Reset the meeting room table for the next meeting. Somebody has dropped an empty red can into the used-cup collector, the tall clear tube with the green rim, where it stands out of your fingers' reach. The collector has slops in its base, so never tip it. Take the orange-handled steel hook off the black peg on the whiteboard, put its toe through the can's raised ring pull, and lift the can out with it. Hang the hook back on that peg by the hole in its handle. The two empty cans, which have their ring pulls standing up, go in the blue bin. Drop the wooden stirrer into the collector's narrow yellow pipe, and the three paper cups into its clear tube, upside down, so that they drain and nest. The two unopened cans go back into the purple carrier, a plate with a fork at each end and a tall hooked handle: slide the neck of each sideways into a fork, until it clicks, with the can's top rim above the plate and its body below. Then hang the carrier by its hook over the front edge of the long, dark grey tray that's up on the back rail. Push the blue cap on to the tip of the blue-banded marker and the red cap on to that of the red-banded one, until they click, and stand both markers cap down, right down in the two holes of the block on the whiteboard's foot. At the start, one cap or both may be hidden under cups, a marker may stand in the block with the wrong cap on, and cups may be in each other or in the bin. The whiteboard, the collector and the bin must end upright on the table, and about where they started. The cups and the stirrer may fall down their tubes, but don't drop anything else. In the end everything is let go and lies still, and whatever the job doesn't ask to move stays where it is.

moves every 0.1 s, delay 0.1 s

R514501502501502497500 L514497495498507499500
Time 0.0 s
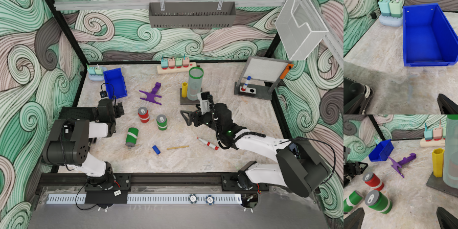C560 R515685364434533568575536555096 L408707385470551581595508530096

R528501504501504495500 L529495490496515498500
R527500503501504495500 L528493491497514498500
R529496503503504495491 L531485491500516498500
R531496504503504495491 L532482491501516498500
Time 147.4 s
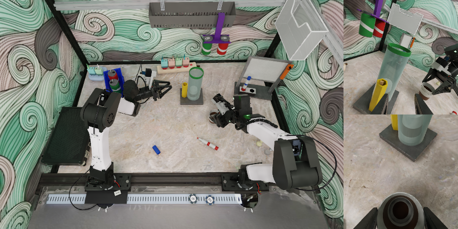C560 R549704368455572554577501564059 L491677395595488530524460411036

R499499500500499500495 L473465482483491482500
R500493493496500500507 L473466482483490482507
R501486486492500499500 L473467483483490483505
R501471488493500500500 L474470485484490484507
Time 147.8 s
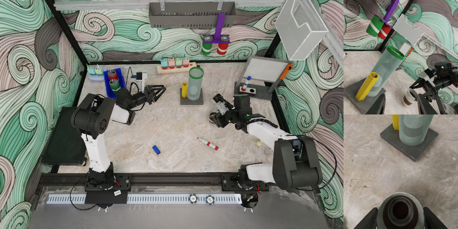C560 R549704367455573551577503564059 L484672387590484542524438425044

R500458493496501501500 L475472487485490485500
R500461496 L479477491488491487500
R498462498499501504500 L483481493489492488500
R496463500499502506500 L486485495488492489500
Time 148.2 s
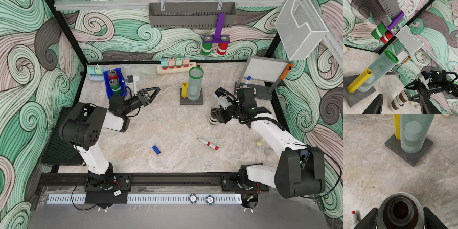C560 R548691367454573551577503564059 L478667382584480551522426436049

R494457504500503508500 L487488494486492489500
R495464504501503507500 L491488496490494491500
R490469504499505513500 L495488495488492489508
R486475503495507518500 L498490492484491488508
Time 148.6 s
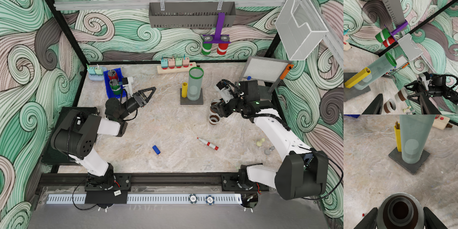C560 R546681369450569553577508563059 L475664380578480559520418446052

R482475504493508523500 L504490489481490485509
R480472508494509525500 L507487491481488484505
R479472510495509526500 L514493496479487483507
R478473512495509527500 L517499499476486484500
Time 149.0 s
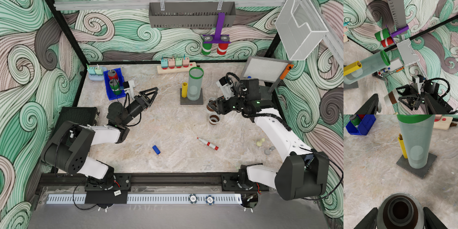C560 R542677370441562552579529555059 L480661373572481567511408462063

R478474511496508526500 L521498497480490486507
R479478510495507525500 L523490494485493487500
R483483507496506521500 L520482495491495489500
R483483507496506521500 L510480500496496491500
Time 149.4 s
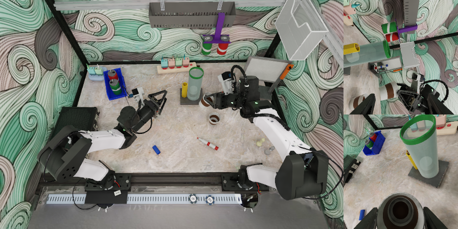C560 R537672372432550554574549547059 L490663369568488572504402480069

R481481508496507523500 L501482504499496493500
R480478509495507525500 L497485505500496494500
R479476510495508527500 L498485504501497495500
R480475510495508527500 L498484503502498495500
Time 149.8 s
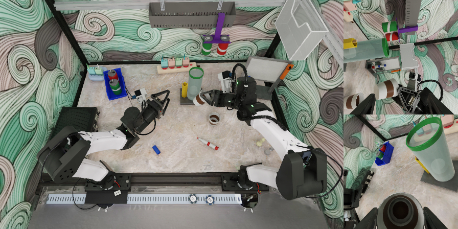C560 R531669373427539556564566538059 L491663369565489575502402483069

R481475509496508528500 L499484503502499495500
R482474510496509528500 L500485502502500496500
R483473511496510528500 L500488501502500497500
R484471512496511528500 L500492500
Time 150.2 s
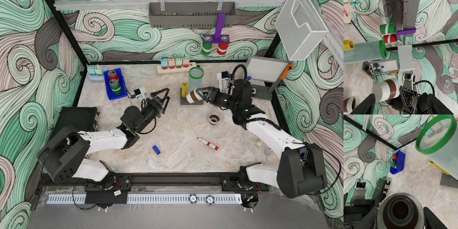C560 R524667374422525557547583528059 L491659370564486575499402482069

R485471512497511528500 L500497499
R487471512497512528500
R488472512496512529500
R489471512496513529500
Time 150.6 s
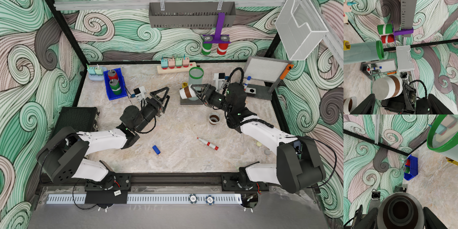C560 R518663376422511561528594519059 L491659370564485575499402481069

R491472512497512528500
R496475510499511522500
R499479508500509517500
R499483505500507513500
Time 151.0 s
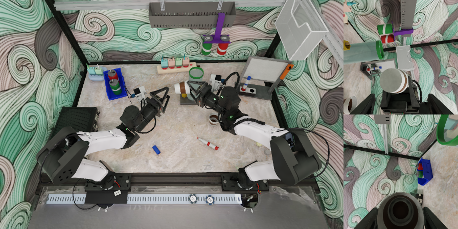C560 R513661377425501566512599512059 L491659370564485575499402481069

R497488504500505510500
R496492503500504509500
R496493503500504508500
R495493502500504507500
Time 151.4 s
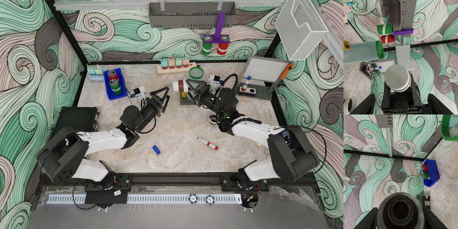C560 R511660378426497567504600509059 L491659369564485575499402481069

R498492502501504506500
R501492502501504505500
R503491503502504504500
R503492503502504504500
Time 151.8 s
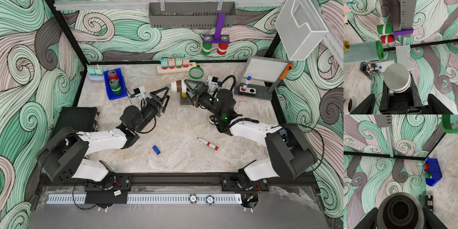C560 R509660377426496568502600507059 L491659369564485575499402481069

R503492502502504503500
R503492502503504503500
R502494502502503502500
R502495501
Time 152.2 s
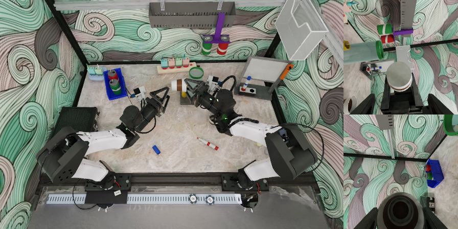C560 R510658378428494569500600509059 L491659369564485575499402481069

R501498501
hold
hold
hold
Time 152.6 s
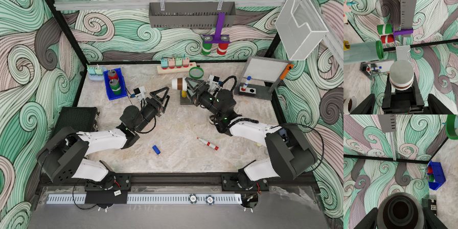C560 R510658378429493570500600510059 L491659369564485575499402481069

hold
L504499507
L508498513500500499500
L513498518
L515504520
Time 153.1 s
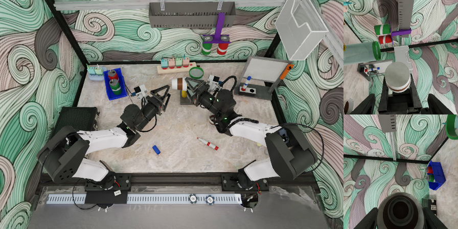C560 R510658378429493570500600510059 L493656372564483575497402480069

L513507519
L508506513
L507505511
L506505511
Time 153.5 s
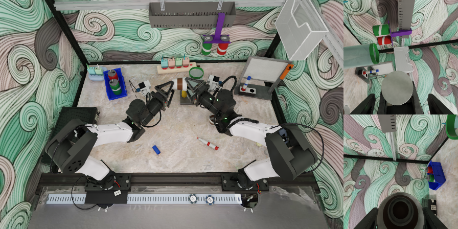C560 R510658378429493570500600510059 L496656376564483575497402480069

L508506512
L507507512
L507508511
L507509511
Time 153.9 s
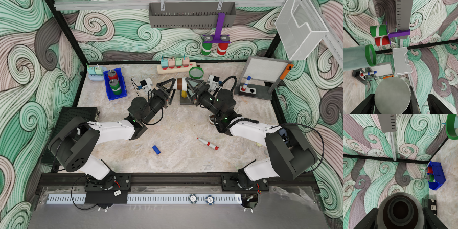C560 R510658378430493571500600510059 L498654378564481575496402479069

L507510510
L505510508
L503510506
L502510505
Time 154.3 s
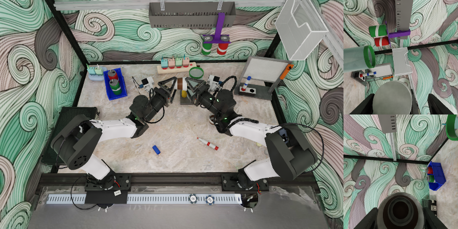C560 R510658378430493571500600510059 L499654379564482575497402479070

L502510505
L502510505
L502509503
L501507501
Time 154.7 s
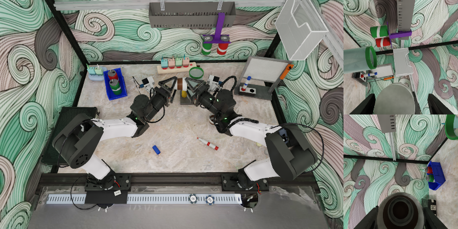C560 R510658378429493571500600509059 L499656381563483575497402480070

L501503500
hold
hold
hold
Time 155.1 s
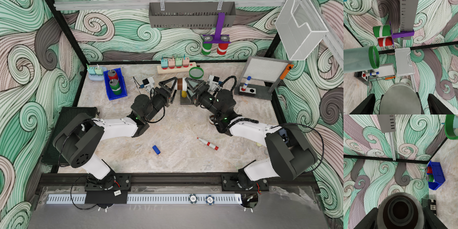C560 R510658378429493570500600509059 L499657381564484575498402481070

hold
hold
L500500500501499499495
L500500500501499499495
L500499500501499499494
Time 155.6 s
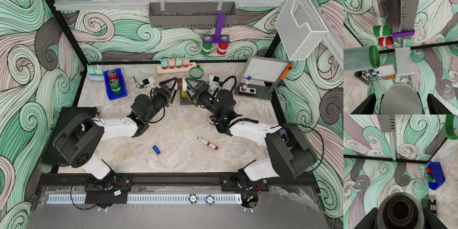C560 R510658378429493570500600509059 L500657381564485575498402482065

L499497499501499499494
L499496499501499499494
L499496499501499499494
L499496499501500499494
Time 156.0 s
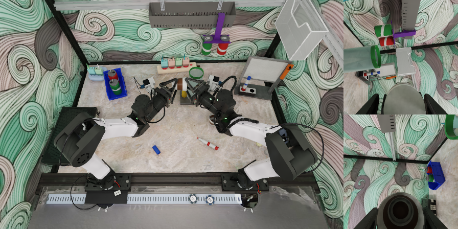C560 R510658378429493570500600509059 L500657381564485575498402482057

L499497499501500499494
L499498499501500500494
L500498499500500500494
L500500499500500500494
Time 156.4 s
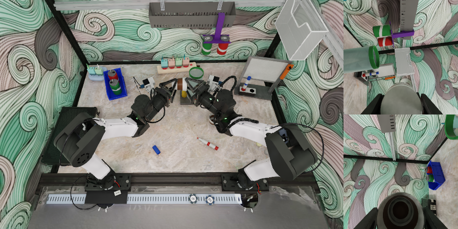C560 R510658378429493570500600509059 L500657381564484575497402481049

L499500500500500500494
L499500500500500500495
L499500500500500500495
L500500499500500500507
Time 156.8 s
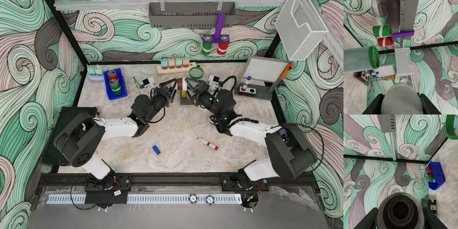C560 R510658378429493570500600509059 L500657381564484575497402481049

hold
hold
hold
R500500500500500500524
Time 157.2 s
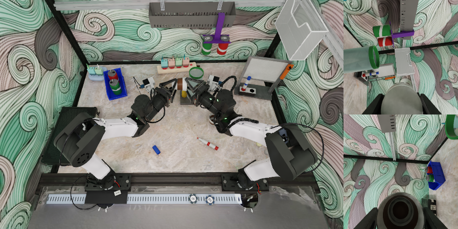C560 R510658378429493570500600509059 L500657381564484575497402481049

R501500500500500500524
R500500500500500500514
hold
hold
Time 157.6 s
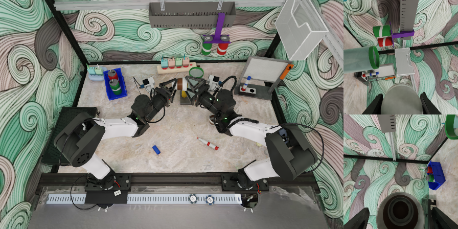C560 R510658378429493570500600509083 L499657381564484575497402481049

hold
R508506490499498498500
R515513480497497496500
R524521472497496492500
R529529470496497488500
R525531475495497487500
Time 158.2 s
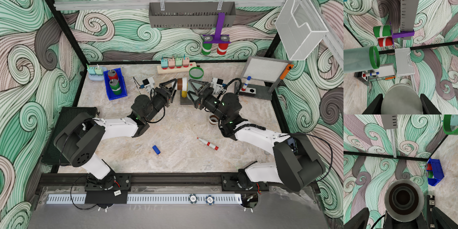C560 R516658371427495569503599511083 L499657381564484575497402481049

R523530482496496482500 L504502502501502508500
R524529487497496477500 L509506505503504516500
R529520494500498478500 L513504509505505523500
R529507497503500480500 L515498513507506526500
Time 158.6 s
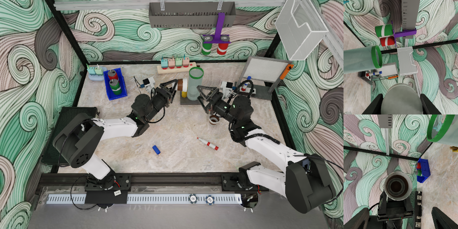C560 R526661367427506568518598512083 L501658382566489574506402480049

R518503499502499487500 L516496514508507528500
R507505498500498491500 L515498513507508529500
R501511498498497495500 L515502512507508530500
R500511499497498496500 L514505512506508531500
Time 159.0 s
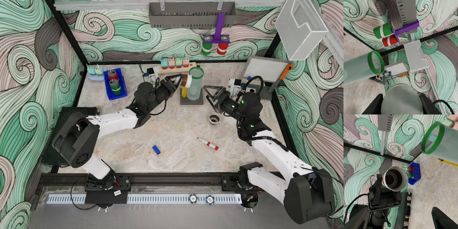C560 R531659367428510569528595515083 L504653386571499571528409471049

R500507500498499498500 L514507512506508531500
R500506501 L514510514506508531500
R500504501 L514515515505508531500
R501503501 L515521517504507531500
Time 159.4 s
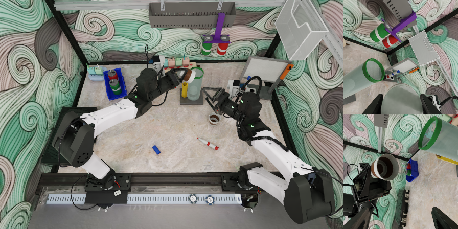C560 R530661366427512567529595514083 L508648390574509567547421460049

R501502501 L515524516503507531500
L515522515504508531500
L514521514504508531500
L514521514504508530500
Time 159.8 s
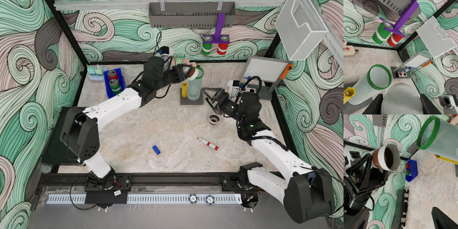C560 R530661366427513567529595514083 L512648395573524565563439452049

L513523514504507530500
L512525515504507531500
L512526515504506531500
L512526514503507532500
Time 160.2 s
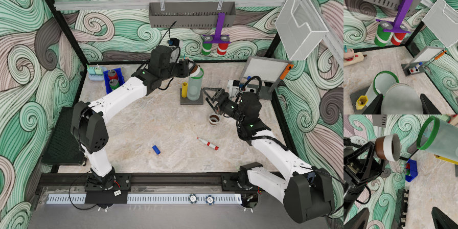C560 R531661366427513567529595514083 L516647401569536563572459444049

L511527513503506532500
L509528513503506532500
L513521516505506528500
L517513519507505523500
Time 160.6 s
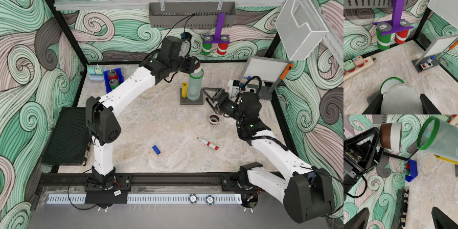C560 R531661366427513567529595514083 L520647406562547563576482438049

L513513514505504517500
L510526510502503514500
L508538507499502513500
L508537508498501510500
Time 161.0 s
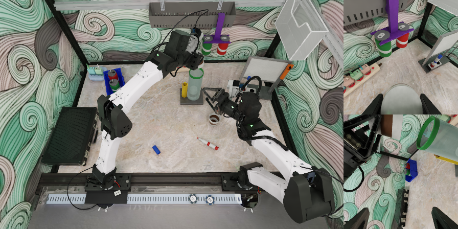C560 R531661366427513567529595514083 L523647410559549564576495435049

L507535506498501508500
L505530503498501506500
L503526501499501504500
L503525501499501503500
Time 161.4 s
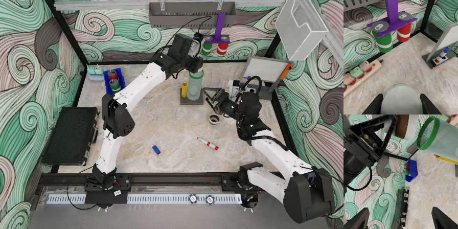C560 R531661366427513567529595514083 L524655411556554563576498435049

L502517499
L501504498
L501495498503501499500
L501491498503501499500
